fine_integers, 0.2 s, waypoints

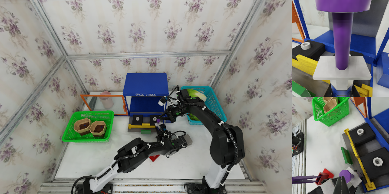R 351 -80 194, -1 82 -58, 86 -29 -42, 0. L 346 -64 68, 91 37 -17, 38 -93 0, 22. Camera -60 -4 860, 66 2 -75, 0 -100 -3
35066,-7957,19399,-19456,-11220,-5715,0,34636,-6441,6828,-21842,-4317,-18485,2167

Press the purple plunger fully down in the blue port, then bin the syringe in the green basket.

35054,-8062,18940,-19555,-11111,-5533,0,34638,-6439,6827,-21855,-4323,-18473,1154
